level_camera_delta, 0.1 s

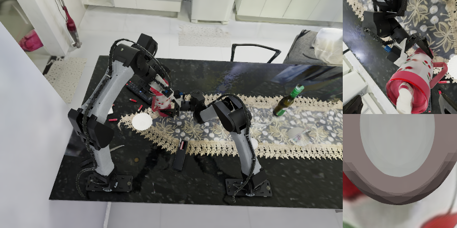R -29 817 565, -99 5 9, 9 -1 100, 77. L -32 606 516, 44 87 23, -65 49 -58, 93. Camera 892, 1 85 53, 100 -2 0

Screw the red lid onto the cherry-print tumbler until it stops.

R493491509500503509459 L500501501499498499500
